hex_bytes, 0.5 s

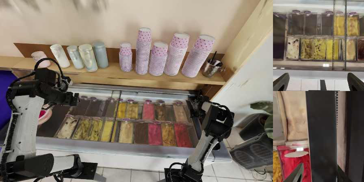R 509 811 473, 13 96 24, 99 -11 -10, 49. L -353 491 369, 3 88 47, 100 -1 -4, 94. Camera 836, 2 73 68, 100 -3 0

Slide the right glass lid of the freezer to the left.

8026017FB7FC80A7FE7D5800800800800800800000
